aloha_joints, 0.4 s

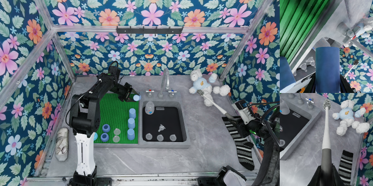R joints -40 50 56 -60 -39 -57, 230 -354 244, 71 20 -67, 43 -88 20, 19. L joints -11 121 101 -52 49 -58, 429 94 149, 4 -77 -63, 62 -48 63, 38. Camera -116 86 856, 63 -2 -77, -1 -100 1
[-0.196, 2.105, 1.760, -0.901, 0.858, -1.019, 0.39, -0.693, 0.877, 0.971, -1.048, -0.680, -1.003, 0.19]

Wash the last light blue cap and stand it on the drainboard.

[-0.173, 2.181, 1.838, -1.047, 0.830, -1.317, 0.29, -0.693, 0.877, 0.971, -1.048, -0.680, -1.003, 0.00]
